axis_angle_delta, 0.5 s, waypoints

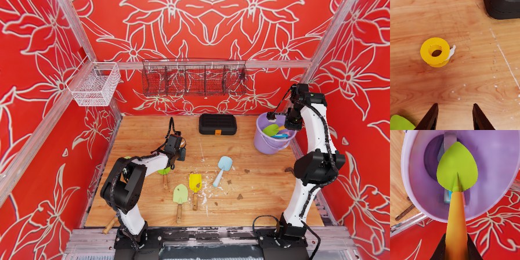R 432 -401 251, 28 -24 -93, 88 -31 35, 22. L 405 152 74, 63 -13 -76, -18 -98 2, 42. Camera -129 63 894, 64 0 -77, -1 -100 0

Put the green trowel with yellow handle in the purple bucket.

right position: 2.5 0.4 -6.1; rotation: -0.01 0.92 -0.38 3.9; gripper: 0.0
left position: 0.0 0.0 0.0; rotation: -0.91 0.34 0.23 0.1
